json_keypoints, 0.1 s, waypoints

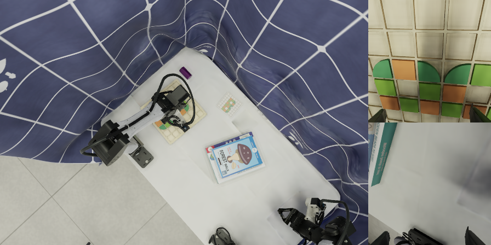R 261 -319 150, -9 44 -90, 13 -89 -44, 73. L 240 304 50, 13 0 -99, -99 8 -13, 80. Camera 130 115 1234, 9 10 -99, 72 -69 0
{"right": {"points": [271.3, -370.9, 257.1, 254.9, -277.5, 170.2, 267.3, -360.0, 128.9]}, "left": {"points": [223.8, 303.5, 168.9, 190.6, 307.6, 43.3, 289.3, 299.7, 56.7]}}

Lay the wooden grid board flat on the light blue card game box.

{"right": {"points": [270.3, -369.8, 257.7, 254.8, -277.2, 169.6, 267.1, -360.2, 129.4]}, "left": {"points": [224.3, 303.2, 166.4, 189.4, 308.0, 41.2, 288.6, 299.6, 53.4]}}
